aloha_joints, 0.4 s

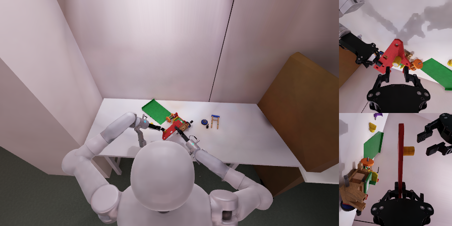R joints 34 47 -64 -107 -57 16 -1, 518 -42 154, 79 61 -1, -18 25 95, 7. L joints -81 47 75 -95 37 -53 -37, 486 65 183, 26 -60 -75, 39 78 -49, 33. Camera -122 -31 1109, 63 4 -78, 4 -100 -1
[-1.409, 0.828, 1.311, -1.650, 0.653, -0.925, -0.649, 0.47, 0.600, 0.827, -1.114, -1.869, -0.987, 0.283, -0.021, 0.10]

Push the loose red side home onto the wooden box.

[-1.415, 0.774, 1.275, -1.595, 1.106, -1.134, -0.287, 0.49, 0.600, 0.827, -1.114, -1.869, -0.987, 0.283, -0.021, 0.00]
